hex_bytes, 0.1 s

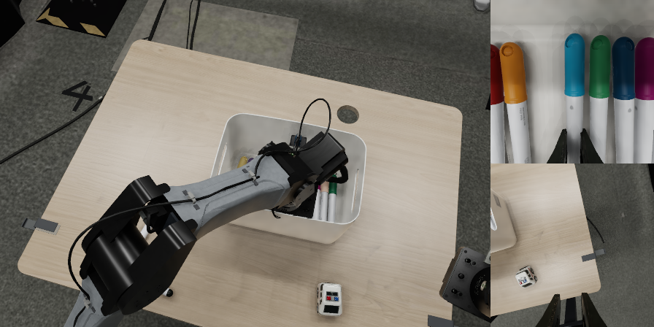R 296 573 119, 18 93 33, 89 -1 -46, 22. L 78 785 318, 5 97 25, 98 1 -22, 13. Camera 807, 0 89 46, 100 0 0

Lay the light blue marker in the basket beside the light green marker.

800800800800800800C4E7FF8097FF800800800FFF
